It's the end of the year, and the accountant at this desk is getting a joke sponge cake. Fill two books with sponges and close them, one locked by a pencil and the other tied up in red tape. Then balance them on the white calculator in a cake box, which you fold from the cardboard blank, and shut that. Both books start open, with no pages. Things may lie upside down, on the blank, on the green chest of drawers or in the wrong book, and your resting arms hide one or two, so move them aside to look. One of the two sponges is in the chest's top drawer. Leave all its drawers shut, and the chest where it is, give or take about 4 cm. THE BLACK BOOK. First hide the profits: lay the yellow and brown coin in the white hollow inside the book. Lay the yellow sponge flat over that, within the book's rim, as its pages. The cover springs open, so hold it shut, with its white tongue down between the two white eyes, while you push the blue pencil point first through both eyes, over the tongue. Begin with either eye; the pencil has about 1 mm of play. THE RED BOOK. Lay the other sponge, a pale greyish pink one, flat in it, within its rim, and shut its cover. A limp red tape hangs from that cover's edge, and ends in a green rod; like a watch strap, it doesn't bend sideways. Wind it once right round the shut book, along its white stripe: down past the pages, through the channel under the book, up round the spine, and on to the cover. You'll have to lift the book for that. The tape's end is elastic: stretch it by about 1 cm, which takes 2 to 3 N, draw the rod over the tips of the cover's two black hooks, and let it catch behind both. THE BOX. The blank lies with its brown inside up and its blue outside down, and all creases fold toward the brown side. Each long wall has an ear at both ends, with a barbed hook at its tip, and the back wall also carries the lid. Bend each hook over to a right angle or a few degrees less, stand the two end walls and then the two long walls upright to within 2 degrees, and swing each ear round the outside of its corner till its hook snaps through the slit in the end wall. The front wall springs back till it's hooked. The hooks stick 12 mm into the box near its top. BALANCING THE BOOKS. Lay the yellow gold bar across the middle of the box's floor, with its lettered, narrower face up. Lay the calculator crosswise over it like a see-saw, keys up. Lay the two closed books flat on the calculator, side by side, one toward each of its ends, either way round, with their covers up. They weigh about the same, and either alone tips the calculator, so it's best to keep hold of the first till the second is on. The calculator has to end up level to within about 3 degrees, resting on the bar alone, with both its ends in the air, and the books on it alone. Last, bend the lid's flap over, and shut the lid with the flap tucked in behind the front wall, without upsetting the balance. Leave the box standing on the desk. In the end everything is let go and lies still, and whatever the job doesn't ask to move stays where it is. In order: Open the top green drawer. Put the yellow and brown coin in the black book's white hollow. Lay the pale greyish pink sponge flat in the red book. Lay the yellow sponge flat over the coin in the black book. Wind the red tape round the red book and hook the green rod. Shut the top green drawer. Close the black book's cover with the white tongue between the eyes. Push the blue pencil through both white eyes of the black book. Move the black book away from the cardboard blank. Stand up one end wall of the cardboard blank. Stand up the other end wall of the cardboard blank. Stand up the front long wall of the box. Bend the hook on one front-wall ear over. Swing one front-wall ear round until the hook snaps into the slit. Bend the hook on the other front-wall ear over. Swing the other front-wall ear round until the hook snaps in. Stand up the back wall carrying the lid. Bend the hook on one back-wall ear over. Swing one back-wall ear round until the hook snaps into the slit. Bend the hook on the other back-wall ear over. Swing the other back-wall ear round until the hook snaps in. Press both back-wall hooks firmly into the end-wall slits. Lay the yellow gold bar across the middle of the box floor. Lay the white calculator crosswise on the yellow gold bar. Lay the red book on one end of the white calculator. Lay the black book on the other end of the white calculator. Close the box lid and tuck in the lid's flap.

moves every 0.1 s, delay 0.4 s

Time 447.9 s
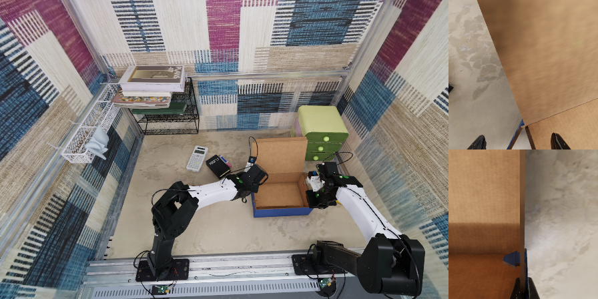C551 R591703335498599515600501503005 L525704366520574564596499471054

L498497500
L498497500
L498497500
L498497500
L498497500
L498497500
L498497500
L498497500
L498497500
L498497500
L499498500
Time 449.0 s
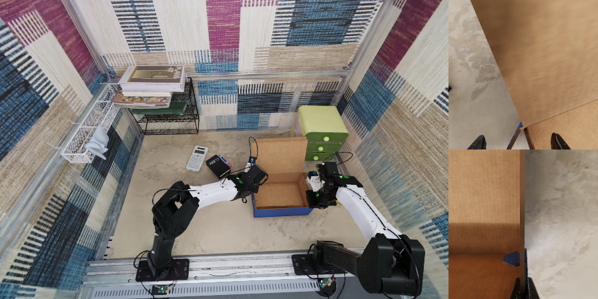C551 R591703335498599515600501503005 L526705366520574564596499471054

L499498501
hold
hold
hold
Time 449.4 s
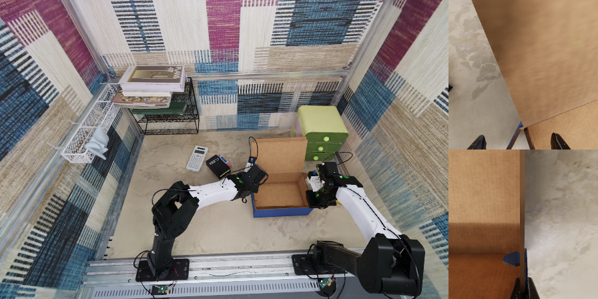C551 R590703335498599515600502504005 L525705366520574564596499471054

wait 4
L497500499501499500494
L495501498502498501494
L495500497502498501487
L495502496501499501490
L496509496500494503488
R502500499 L496515497499489504492
R503500499 L496518498499487506500
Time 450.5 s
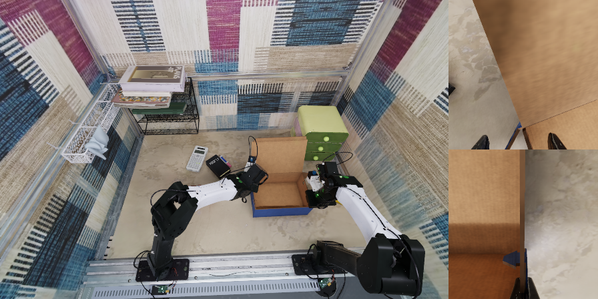C551 R590702335497599515600503504005 L525703366520574565596498472047

R503500499 L497519499498484506493
L498522497497482505493
L498522495498479505490
L497521496498478504493
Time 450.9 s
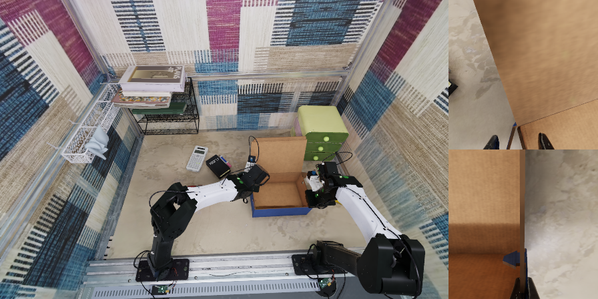C551 R590702335496599515600503504005 L525701366517572567597498478032

L496520495498484504494
L496521494497490504500
R498500500 L496520493497495504500
L496521494497498505500
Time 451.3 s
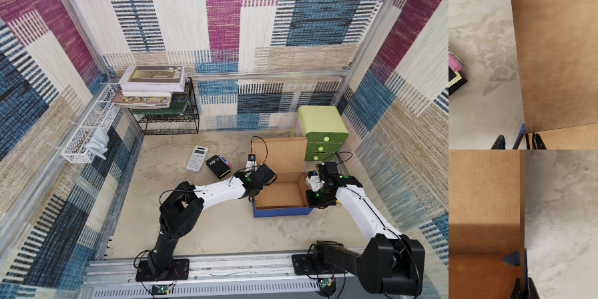C551 R591702335499599515600501504005 L526701367504572569600499495021

L497518495498499504500
L498515496498500503500
L498515496498500503500
L498515496498500503500
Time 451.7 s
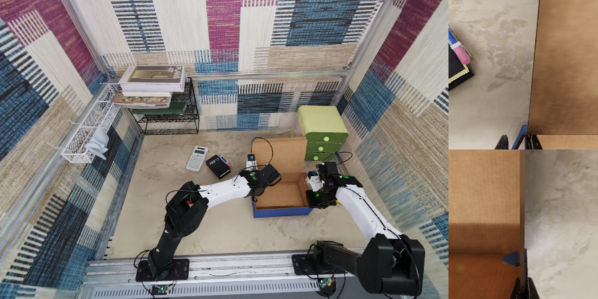C551 R590703335498599515600501504005 L526701367498573569600498505018

L498515495498500503500
L498515495498500503500
L498515496498500503500
L498515496498500503500
L498515496498500503500
L498515496498500503500
L498515496498500503500
L498515496498500503500
L498515496498500503500
L498514497498500503500
R499500502 L498512497497500502500
R499500502 L498512497497500502500
R499500502 L498512497497501502500
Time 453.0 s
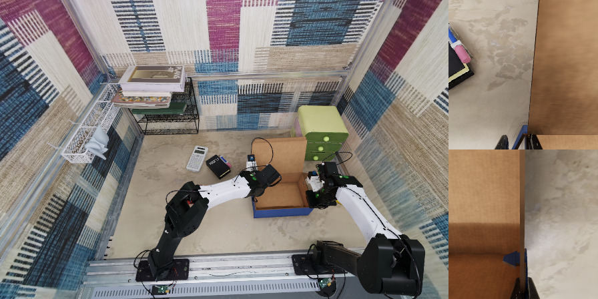C551 R591703334499599514600501504005 L526701366498572569600498506018

R498500502 L498512497497501502500
R498500502 L498512497496501502500
R499500502 L498512497496501502500
L499512496496501502500
